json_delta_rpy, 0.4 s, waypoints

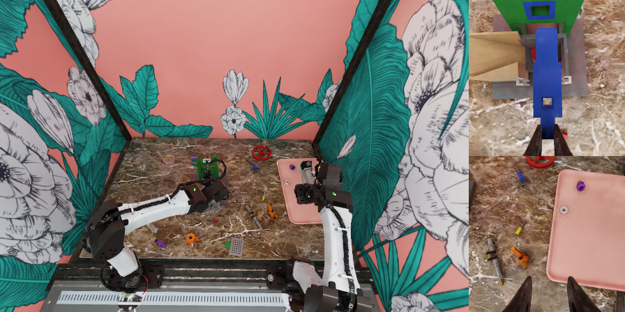R 266 -326 222, 57 10 -81, 17 -99 -1, 35. L 273 41 112, 51 1 -86, 3 -100 1, 14. Camera -122 -60 910, 63 -1 -78, 1 -100 2

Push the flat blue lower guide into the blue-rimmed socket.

{"right": {"position": {"x": 0.2, "y": 0.0, "z": -0.1}}, "left": {"position": {"x": 2.1, "y": 2.4, "z": -5.0}, "rotation": {"roll": 0.6, "pitch": 0.4, "yaw": 0.4}, "grip": 0.00}}
